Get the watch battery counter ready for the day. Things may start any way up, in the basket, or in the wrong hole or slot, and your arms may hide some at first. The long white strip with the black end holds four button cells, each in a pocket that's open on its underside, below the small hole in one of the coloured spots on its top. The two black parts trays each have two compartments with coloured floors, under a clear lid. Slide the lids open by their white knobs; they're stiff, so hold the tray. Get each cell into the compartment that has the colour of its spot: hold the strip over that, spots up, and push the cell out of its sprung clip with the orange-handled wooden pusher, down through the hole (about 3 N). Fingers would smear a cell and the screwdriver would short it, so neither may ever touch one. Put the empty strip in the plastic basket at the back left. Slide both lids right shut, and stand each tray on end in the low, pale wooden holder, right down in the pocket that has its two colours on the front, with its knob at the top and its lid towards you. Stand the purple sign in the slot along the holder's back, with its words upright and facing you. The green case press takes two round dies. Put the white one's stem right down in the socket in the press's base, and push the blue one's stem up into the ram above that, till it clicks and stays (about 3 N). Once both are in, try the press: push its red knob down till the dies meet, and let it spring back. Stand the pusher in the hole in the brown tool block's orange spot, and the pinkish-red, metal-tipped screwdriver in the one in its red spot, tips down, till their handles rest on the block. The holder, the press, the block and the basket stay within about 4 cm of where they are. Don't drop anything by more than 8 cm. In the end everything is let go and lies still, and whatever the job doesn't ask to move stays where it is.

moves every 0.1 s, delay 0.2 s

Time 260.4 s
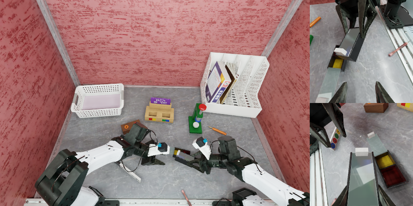C551 R544704327419554522545533583044 L516699327583555491487504401044

R481510493524477500490 L503514497497500502500
R479508495525477501490 L502515497497500502500
R484514495520482502490 L502515496497500502500
R490520495515487503490 L502514496497500502500
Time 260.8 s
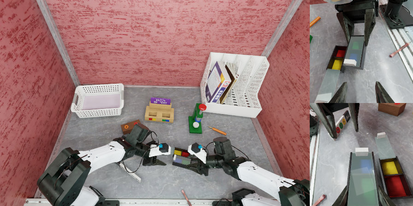C551 R541709326418554516528515595044 L518700327583555491487504401044

R495521494510492503490 L502513495497500502500
R498517491508494503490 L501513496497500502500
R498509491507495504490 L500513496497500502500
R499507490506496504490 L500513496496500502500
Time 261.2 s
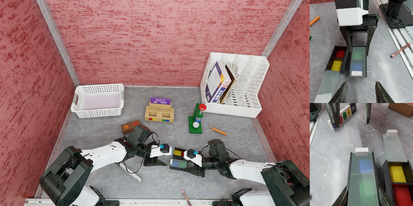C551 R539717326417554513519504598044 L519701327583555491487504401044

R500507490504496503490 L500513496496500502500
R500506489503496503490 L500512495497500502500
R500504490502496503490 L500511495497500502500
R500502490501497503490 L500512495497500502500
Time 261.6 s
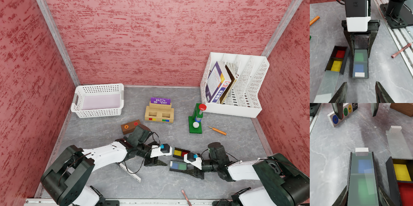C551 R539720325416553515518500598044 L519702327583555491487504401044

R500502489500497502490 L501513495497500502500
R501502489499497501490 L501515494497500503500
R501502489499497501490 L501517493496500503500
R501502489499497501490 L500515495497499503500
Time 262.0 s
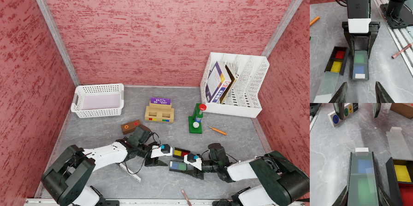C551 R539721325415551515517498599044 L520702326583555491487504401044

R501502489498497501490 L499514496497499502500
R501502489498497501490 L499511496497499502500
R501502489499497501490 L499511496497500502500
R501502489498497501490 L498510496497500502500
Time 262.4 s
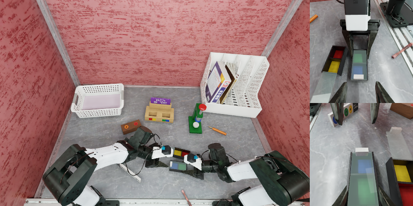C551 R539721325415551516517498599044 L520704326583555491487504401044

R501502489498497501490 L498511496497500502500
R501502489498497501490 L498510496497500502500
R501502489498497501490 L498510496497500502500
R501502489498497501490 L498511496497500502500
R501502490498498501490 L498511496497500502500
R501501492 L498511495497500502500
R500501495 L498511495496500503500
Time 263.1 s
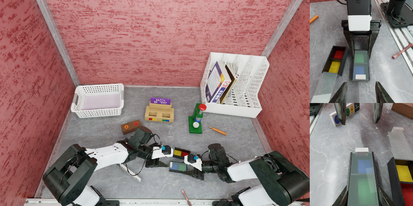C551 R539721324415551514516499599044 L520704326583555492487504401044

R500501497 L498511495496500503500
R500501498 L498511495496500503500
R500501498 L498511495496500503500
R500501498 L498511495496500503500
R500501498 L498511495496500503500
R500501498 L498509496497500502500
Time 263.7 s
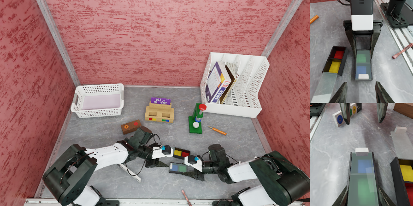C551 R539721323414550513515499599044 L520704326583555492487504401044

R500501498 L498506497
L498504498
L499503498
L499502499
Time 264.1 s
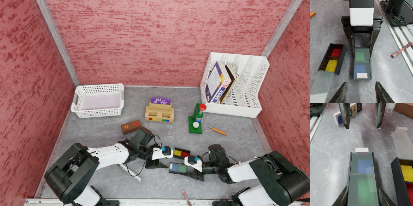C551 R539721323414550513514499599044 L520706325582556491487502401044

L499502499
L499502499
L499502499
L507506502500500499500
L513510505
L513509505
L512507505502500497500
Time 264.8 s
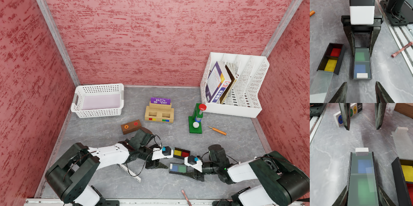C551 R539721323414550513514499599044 L521707325582556490487501401044

L512503506504500495500
L511504504504500496500
L507504502503500497500
L505504501502500498500
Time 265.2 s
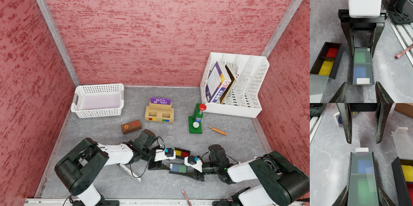C551 R539721323414550513514500599044 L524711325582556489487500401044

L505504501502499498500
L505506499
L504507498
L504506499
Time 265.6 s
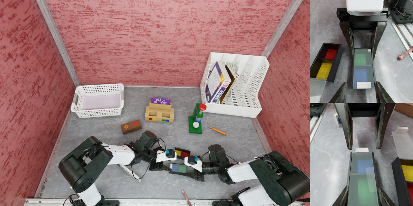C551 R539721323414550513514500599044 L525713325583555489487501401044

L503504501
L502501502
L502500502
hold
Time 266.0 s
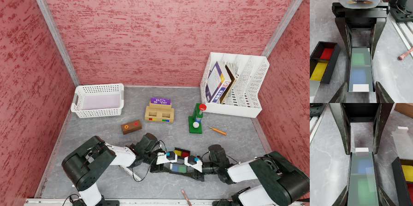C551 R539721323414550513515500599044 L526715324583555490487501401044

hold
hold
hold
L500500500501500499460
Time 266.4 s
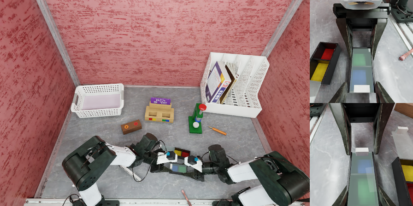C551 R539721323414550513515500599044 L526715324583555490487502401044

L500500500500500499460
L500500500500500500477
L500500501500500500479
L500500501500500500479
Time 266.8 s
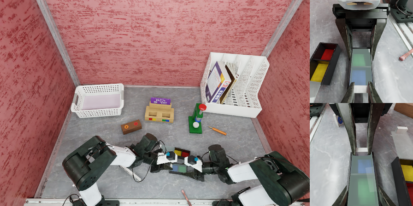C551 R539721323414550513515499599044 L526715324583554490487502401022

L500500501500500500479
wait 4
L491501500
L483501499
L476502498
L471502498
L470502498
L470502498
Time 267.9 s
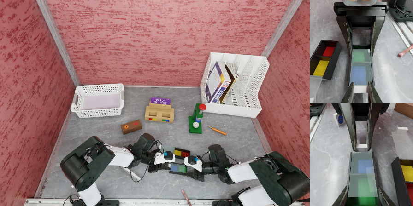C551 R539721323414550513514499599044 L523715324584553491487503401022

L471502498
L473502497
L477502497
L483502496
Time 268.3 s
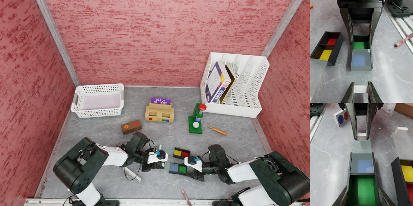C551 R539721323414550513514499599044 L515715325584553491487503401022

L486502497
L487502498
L486501499
L486501500
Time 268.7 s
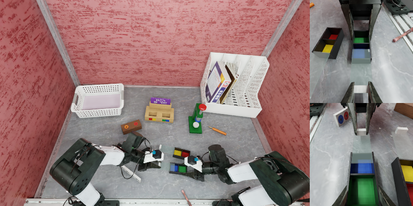C551 R539721323414550513514499599044 L512715326584553490487502401022

L486501501
L488500501
L491500501
L494500500
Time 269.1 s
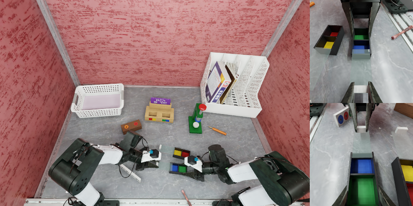C551 R539721323414550513515499599044 L509715326584553490487502401022

L495500500
L495500500
L495500500
L495500500
L495500500
L496500500
